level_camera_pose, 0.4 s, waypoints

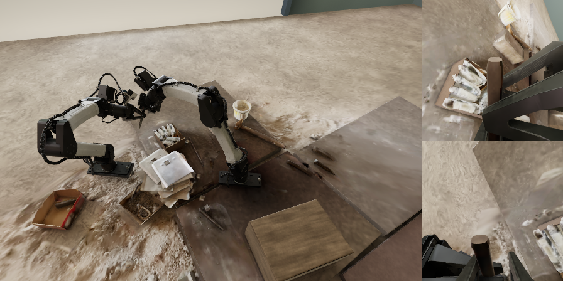R -326 686 802, -52 80 31, 85 51 10, 30. L -336 702 778, 85 46 24, 52 -72 -46, 9. Camera 887, 0 75 66, 100 0 0
R419672451448580531585551510030 L416676444585546524552428454009

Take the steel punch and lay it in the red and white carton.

R421668449449580532585551509030 L416678442586547521551426456000
